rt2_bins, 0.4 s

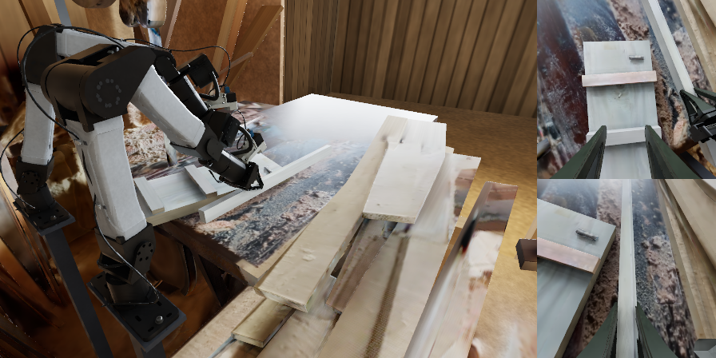R 390 -195 70, 71 -13 -69, -3 -99 16, 21. L 406 -28 156, 40 -25 -88, -39 -92 8, 50. Camera -148 -677 485, 68 56 -48, 63 -77 0

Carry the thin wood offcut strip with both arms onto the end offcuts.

0 92 134 129 124 128 127 255 143 106 126 115 129 148 116
